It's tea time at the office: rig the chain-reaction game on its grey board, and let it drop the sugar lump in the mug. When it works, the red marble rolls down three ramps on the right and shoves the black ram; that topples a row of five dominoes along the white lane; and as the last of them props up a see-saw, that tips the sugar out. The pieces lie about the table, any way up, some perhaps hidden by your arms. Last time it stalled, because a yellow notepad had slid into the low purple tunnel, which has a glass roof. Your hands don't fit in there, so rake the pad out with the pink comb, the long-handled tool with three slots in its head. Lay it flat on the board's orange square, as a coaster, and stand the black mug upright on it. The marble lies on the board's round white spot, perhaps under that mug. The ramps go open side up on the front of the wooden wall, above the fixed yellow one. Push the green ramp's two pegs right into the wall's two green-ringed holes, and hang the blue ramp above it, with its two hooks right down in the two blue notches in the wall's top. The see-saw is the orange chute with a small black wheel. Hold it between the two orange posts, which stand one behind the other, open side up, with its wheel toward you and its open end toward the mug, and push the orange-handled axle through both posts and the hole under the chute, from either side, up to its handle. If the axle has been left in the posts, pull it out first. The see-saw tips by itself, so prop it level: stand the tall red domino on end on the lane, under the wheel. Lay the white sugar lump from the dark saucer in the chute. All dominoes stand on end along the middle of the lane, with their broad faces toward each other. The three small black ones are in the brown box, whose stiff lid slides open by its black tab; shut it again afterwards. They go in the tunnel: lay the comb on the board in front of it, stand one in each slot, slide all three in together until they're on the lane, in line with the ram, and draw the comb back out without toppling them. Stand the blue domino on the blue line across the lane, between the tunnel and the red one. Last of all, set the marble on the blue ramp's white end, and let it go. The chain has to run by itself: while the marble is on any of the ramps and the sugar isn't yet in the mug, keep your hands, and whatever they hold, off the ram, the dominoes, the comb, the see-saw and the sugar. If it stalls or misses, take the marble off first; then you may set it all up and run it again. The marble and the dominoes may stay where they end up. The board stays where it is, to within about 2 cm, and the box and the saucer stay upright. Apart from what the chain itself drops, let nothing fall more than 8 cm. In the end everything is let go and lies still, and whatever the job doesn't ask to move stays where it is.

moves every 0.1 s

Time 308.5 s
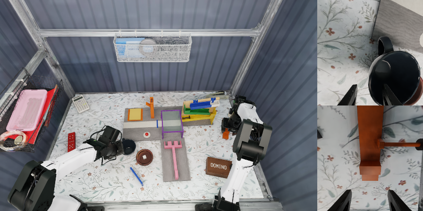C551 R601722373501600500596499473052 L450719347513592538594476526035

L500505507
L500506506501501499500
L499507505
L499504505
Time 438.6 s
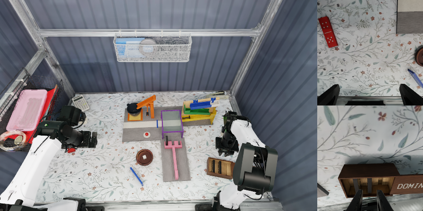C551 R583715337502599485598495479020 L420681339498595530600502501088

R496507479490499505500
R496506481491499505500
R496506481491500505500
R495506481492500505500
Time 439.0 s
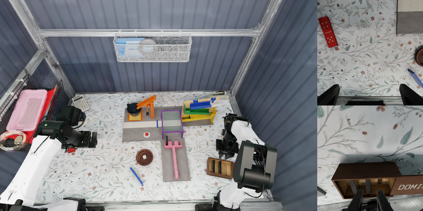C551 R584717335501598480597495478020 L420681339498595530600502501088

R494504483493499505500
R494501485494499505500
R494499487495499504500
R494498488495499504500
R494498488495499504500
R494498487495499504500
R494498487495499504500
R494498488495499504500
R494498488495499504500
R494498487495499504500
R494498488495499504500
R494498487495499504500
R494498487495499504500
R494498488495499504500
R494498488495499504500
R494498487495499504500
R494498487495499504500
R494498487495499504500
R494498487495499504500
R494498488495499504500
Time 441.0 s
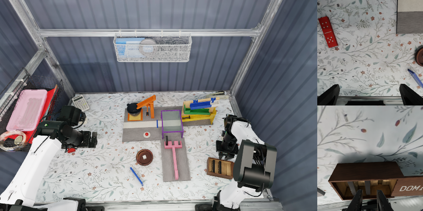C551 R583719334500598479597496478020 L420681339498595530600502501088

R494498488495499504500
R495498490496499503500
R496498491496499502500
R497498491496499502500
R497498491496499502500
R497498492497499502500
R497498492497499502500
R497498492497499502500
R497498492497499502500
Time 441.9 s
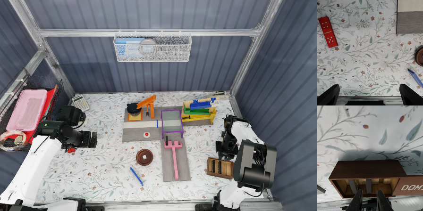C551 R583719333498597477598497479020 L420681339498595530600502501088

R498498494497500501500
R498498495498500501500
R498498494
R498498493497500502500
R498498493497500502500
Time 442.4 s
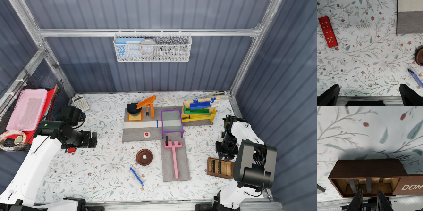C551 R583719332498597477598497479020 L420681339498595530600502501088

R498497495
R498497495
R498498496
R498498496
R498498496
R498498496
R498498496
R498498496
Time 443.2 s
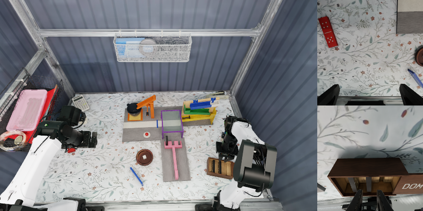C551 R582718332497597476598498478020 L420681339498595530600502501088

R498498497
R499498498
hold
hold
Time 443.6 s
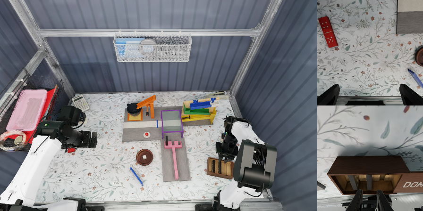C551 R582718331496597474598498479020 L420681339498595530600502501088

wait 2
R500503503502499500500
R500507504
R500510505503499500500
R500510505503500500500
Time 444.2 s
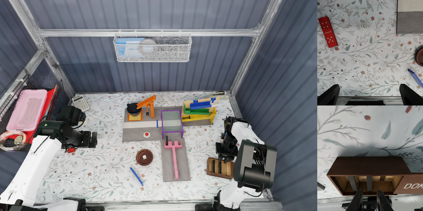C551 R582719331496597475598498479020 L420681339498595530600502501088

R500510502
R500509500501500500500
R499510498
R500509498500500500500
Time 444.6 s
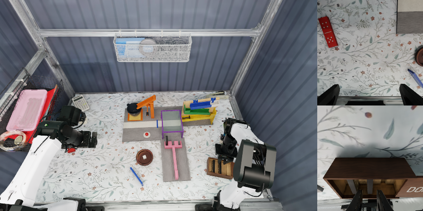C551 R581721330496597474598499480020 L420681339498595530600502501088

R500507500
R501505502
R501504503
R501504503
R501504502
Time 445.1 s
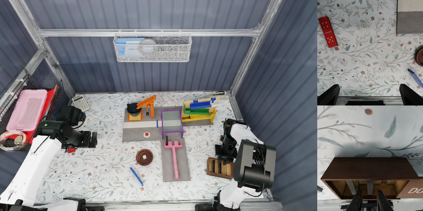C551 R581722329496596474598499480020 L420681339498595530600502501088

R501504503
R501504502
R501503501
R501503501
R500503501
R500503501
R500503501
R500503501
R500503501
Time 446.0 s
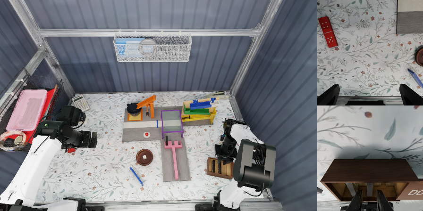C551 R582722330496597474598499480020 L420681339498595530600502501088

R500502500
hold
hold
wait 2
R500504501
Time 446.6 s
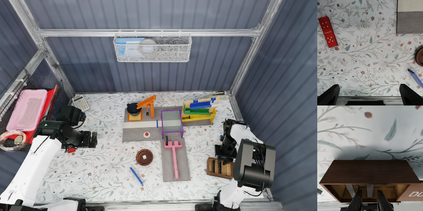C551 R581723330496597475598499480020 L420681339498595530600502501088

R501508501501500500500
R500511500
R500512500
R501511501
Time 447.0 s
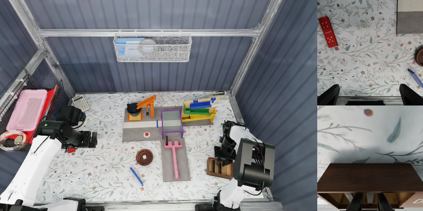C551 R581726329496597474598499480020 L420681339498595530600502501088

R501509500
R500508499
R500508497
R500505499
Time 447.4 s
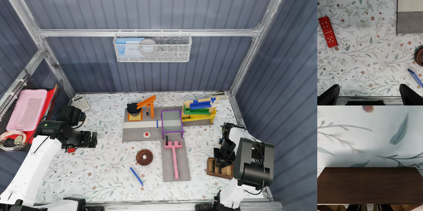C551 R581728328496597474598499479020 L420681339498595530600502501088

R500502501
R501500502
R501500502
hold
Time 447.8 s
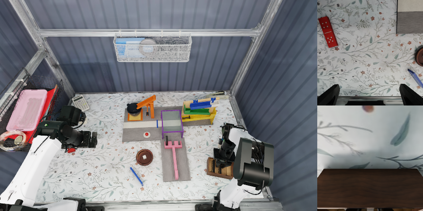C551 R581729328496597475598499479020 L420681339498595530600502501088

hold
hold
R501499500500500500494
R501499500499500500494
R500499500499500500490
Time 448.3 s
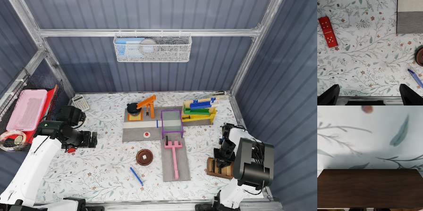C551 R581729328496597475598499479012 L420681339498595530600502501088

R500499501500500500492
R500499501500500500494
R500499501500500500495
R500499501500500500495
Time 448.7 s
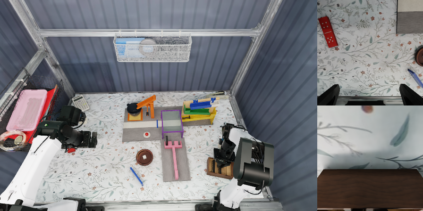C551 R581729328496597475598499479010 L420681339498595530600502501088

R500484500500500500504
R500469500
R499460503501500500500
R497458505503501500500
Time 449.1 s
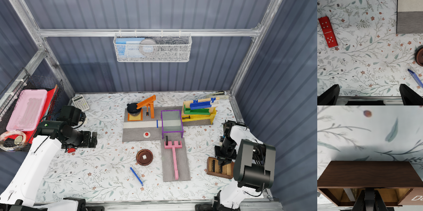C551 R582723329496597476598499479010 L420681339498595530600502501088

R491461507507501499500
R486463509511501498500
R480470511516501498500
R477476511518501498500
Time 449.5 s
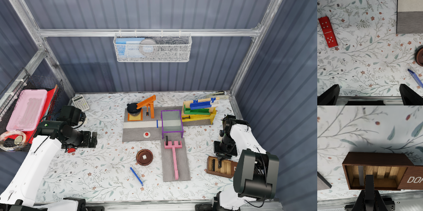C551 R578713333498599487598500481010 L420681339498595530600502501088

R476479513520501497500
R476480516522501496500
R475476522526501496500
R475473526529501496500
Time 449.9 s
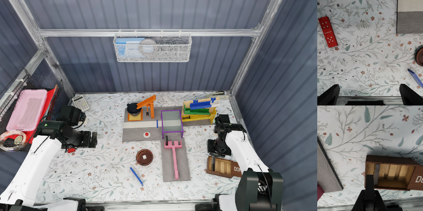C551 R569707336500600508599501485010 L420681339498595530600502501088

R475473526530502497500
R475474527530502497500
R475476527530503497500
R474476529531503497500
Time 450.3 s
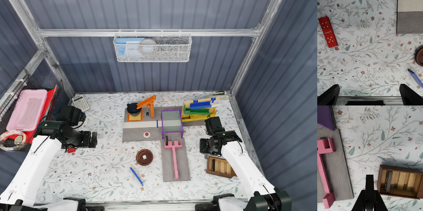C551 R559701340502595531599501490010 L420681339498595530600502501088

R473477530532503498500
R473476531533503499500
R472477532534503500500
R472476533535503501500
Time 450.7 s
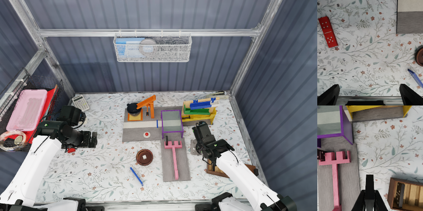C551 R549700344503585553600500495010 L420681339498595530600502501088

R471481533534503500500
R470484534533503500500
R470483534534502499500
R470482534535502500500
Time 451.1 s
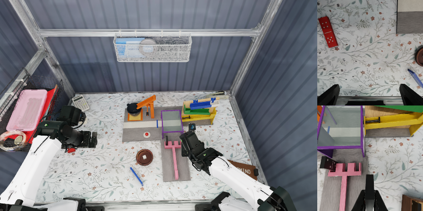C551 R540702349503571570600495500010 L420681339498595530600502501088

R469480533537502501500
R469477532538501502500
R467476531538501504500
R465474530538501506500
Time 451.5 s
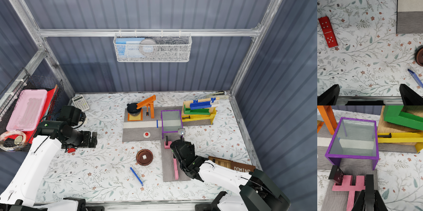C551 R530707354503553585599488504010 L420681339498595530600502501088

R463473528536500511500
R464472525534500515500
R474467520529501516500
R485470515522502515500
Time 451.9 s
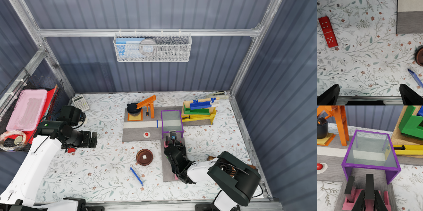C551 R521710360498535593599489507010 L420681339498595530600502501088

R495475511516503513500
R500485508512503510500
R502493506508503508500
R502493505507503507500
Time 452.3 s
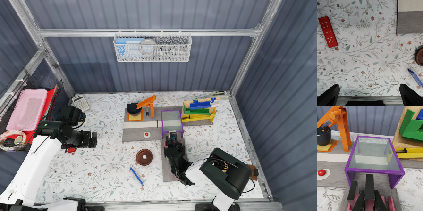C551 R520711361496530595600493506010 L420681339498595530600502501088

R502491505507502507500
R501491505507502507500
R502493504506502507500
R501493504505502506500
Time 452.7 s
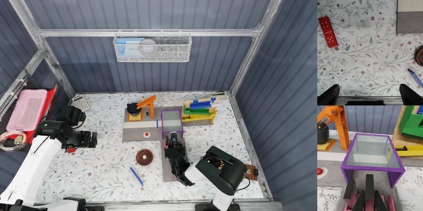C551 R521713361497530595600493506010 L420681339498595530600502501088

R500491504505502507500
R499489504506501507500
R499488504506501507500
R499487504506501507500
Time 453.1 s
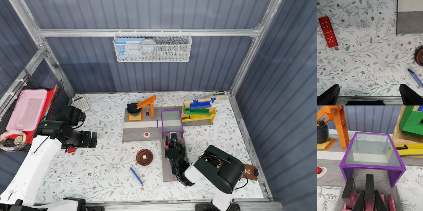C551 R521714361497530595600493506010 L420681339498595530600502501088

R499486504505502506500
R499486504505502506500
R499487504505502506500
R499487504505502506500
R499487504505502506500
R499487504505502506500
R499487504505502506500
R499487503505502505500
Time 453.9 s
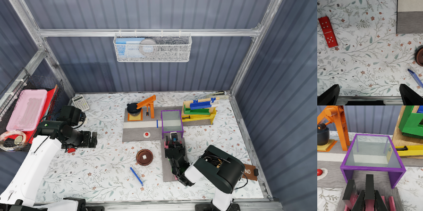C551 R521713362496528596600495506010 L420681339498595530600502501088

R500489503504502505500
R500492502503501503500
R501494502502501502500
R501495501502501502500
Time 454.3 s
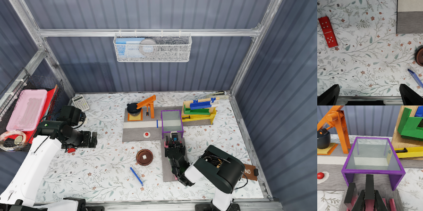C551 R521712362496527596600497505010 L420681339498595530600502501088

R501495501
R500495501
R501496501
R501496501
R501496501
R501496500
R501496500
R501497500
R501497500
R501497500
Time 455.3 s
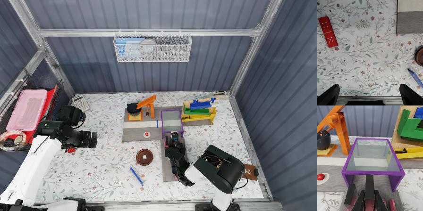C551 R521711362496526597600498505010 L420681339498595530600502501088

R501497500
R501497500
R501497500
R501498500
R501497500
R501498501502501503500
R502499502503502505500
R503503502502502504500
R504508501
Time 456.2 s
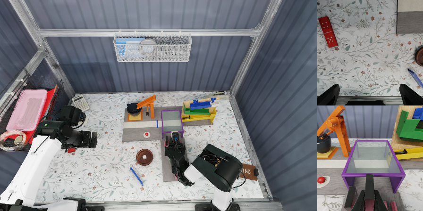C551 R521711363496524597600500504010 L420681339498595530600502501088

R504509500499502500500
R504509500
R504509500498501499500
R504508500
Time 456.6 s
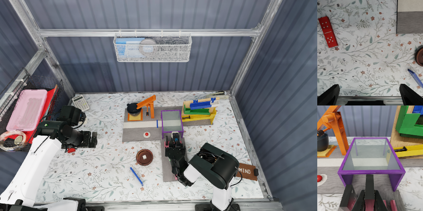C551 R522713363497525597600500503010 L420681339498595530600502501088

R503505499
R501505499
R501505498
R501505498
R501505498
R501505498
R501505498
R500504499
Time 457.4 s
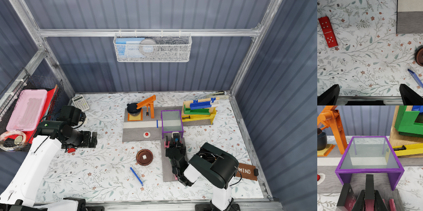C551 R522714363498525597600500503010 L420681339498595530600502501088

R500502499
hold
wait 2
R499503500501500500500
R499506500
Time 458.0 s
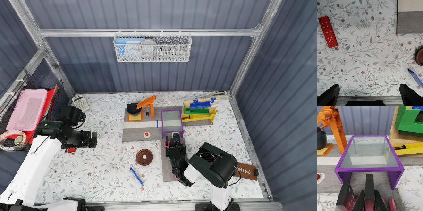C551 R522715363498526597600500502010 L420681339498595530600502501088

R499509501501501501500
R499507501
R499502501503501502500
R500500501502501502500
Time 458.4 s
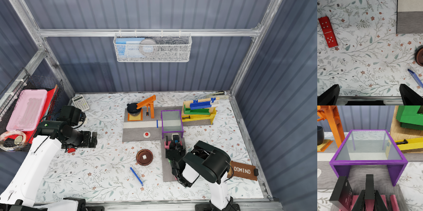C551 R523719363498526596600500502010 L420681339498595530600502501088

R500501501
R500503500501500500500
R500506500
R500504500
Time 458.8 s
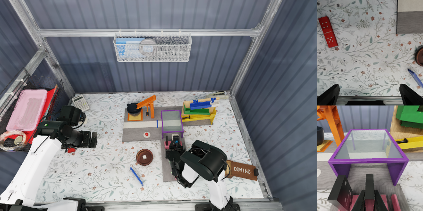C551 R523720363498525597600501502010 L420681339498595530600502501088

hold
hold
R500502499
R500502499
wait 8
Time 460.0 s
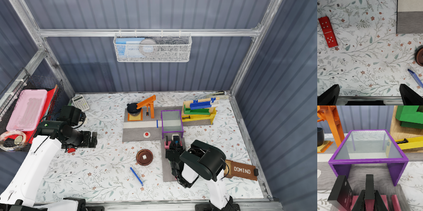C551 R523720363498524597600501502010 L420681339498595530600502501088

R500502500499500499524
R501502500499500499524
R501501500499500499516
hold
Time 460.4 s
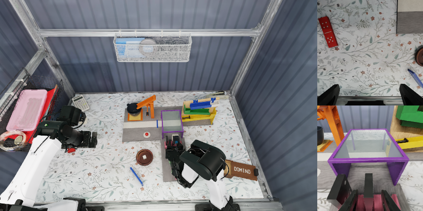C551 R523720363498525597600500502033 L420681339498595530600502501088

hold
hold
R500496490499501499500
R501492481
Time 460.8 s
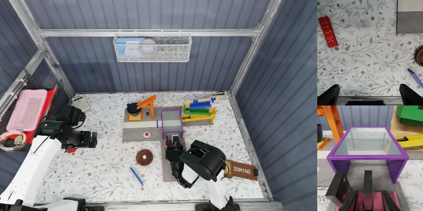C551 R523721362499526597600499502033 L420681339498595530600502501088

R499490473498500501500
R497489473498499505500
R506493479492500505500
R515498483486501505500
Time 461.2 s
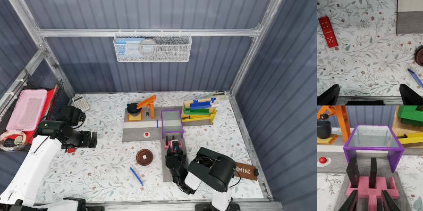C551 R522718353495530595600499505033 L420681339498595530600502501088

R519494490482503505500
R518495493480503504500
R522503490475502500500
R524508487472501498500
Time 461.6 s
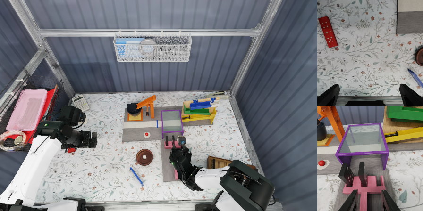C551 R528712352496543590600505501033 L420681339498595530600502501088

R529510483469501498500
R530511480468501498500
R529509478468500498494
R528508477468499498494
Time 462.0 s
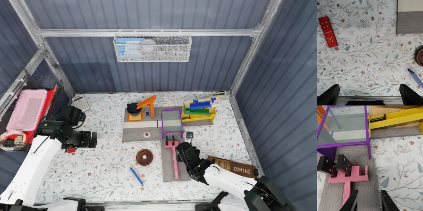C551 R538713349500565576600504497029 L420681339498595530600502501088

R526509476467499498494
R524510476467499498500
R523507475467499500500
R524504475467499500500
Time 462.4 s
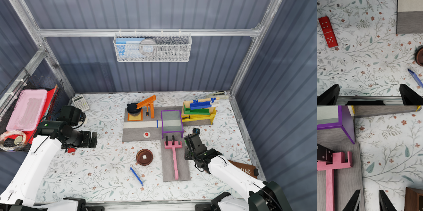C551 R547714345504584554600501492025 L420681339498595530600502501088

R525500476468500501500
R524497476470500502500
R524495476471500502494
R524494476471500503494
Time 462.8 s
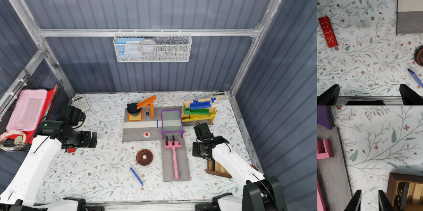C551 R556714341505596528599498488021 L420681339498595530600502501088

R524492477471500503500
R524491477472501503500
R523490476472501503500
R523489475472501503500
